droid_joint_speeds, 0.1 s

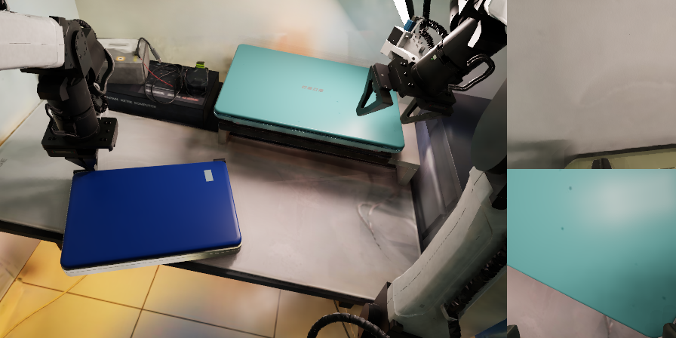R joints -28 101 92 -74 -20 -25, 335 -347 173, 26 24 -93, 0 -97 -25, 93. L joints -12 120 90 -58 0 -5, 391 144 35, 2 0 -100, -12 -99 0, 0. Camera -64 5 538, 62 -22 -75, -20 -97 11

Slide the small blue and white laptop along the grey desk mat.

[-0.14, 0.07, 0.07, 0.02, -0.01, 0.28, 0.00, 0.01, -0.05, -0.05, 0.13, -0.01, -0.03, 1.00]
